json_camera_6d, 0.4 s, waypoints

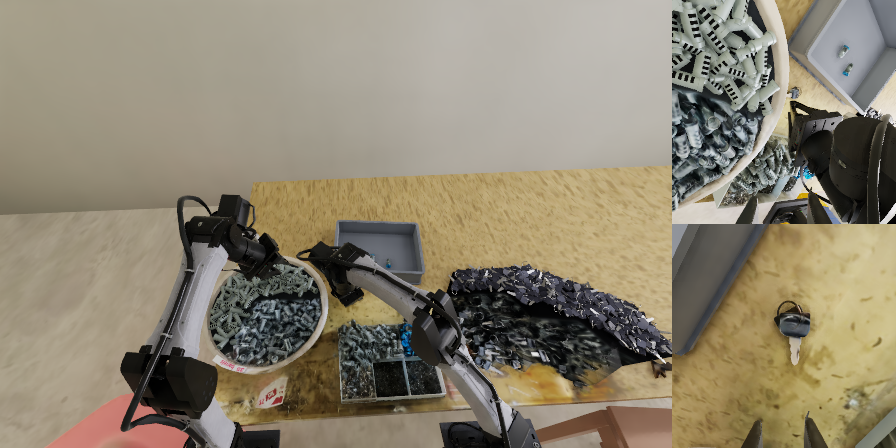R 32 215 908, 10 49 86, 54 70 -46, 21. L -137 107 749, 50 36 78, 65 -75 -7, 26. Camera 896, -2 -66 -75
{"right": {"position": [0.032, 0.215, 0.908], "rotation": [0.833, -0.517, 0.199, 0.544, 0.699, -0.463], "gripper": 0.021}, "left": {"position": [-0.137, 0.107, 0.749], "rotation": [-0.563, -0.549, 0.618, 0.655, -0.753, -0.071], "gripper": 0.026}}

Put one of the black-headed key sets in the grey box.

{"right": {"position": [0.049, 0.234, 0.939], "rotation": [0.845, -0.513, 0.148, 0.511, 0.696, -0.504], "gripper": 0.020}, "left": {"position": [-0.141, 0.105, 0.753], "rotation": [-0.566, -0.556, 0.609, 0.658, -0.749, -0.072], "gripper": 0.025}}
